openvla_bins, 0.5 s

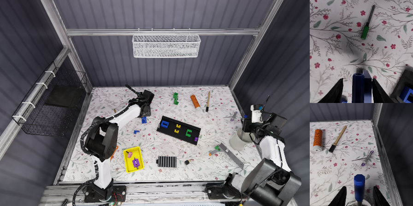R 509 97 829, 6 -26 96, 100 4 -5, 44. L -81 61 947, -9 15 98, 99 -12 10, 46. Camera 872, 0 -63 -78

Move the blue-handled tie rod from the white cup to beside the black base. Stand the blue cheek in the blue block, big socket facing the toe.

128 128 128 128 128 128 116 128 128 129 128 130 129 124
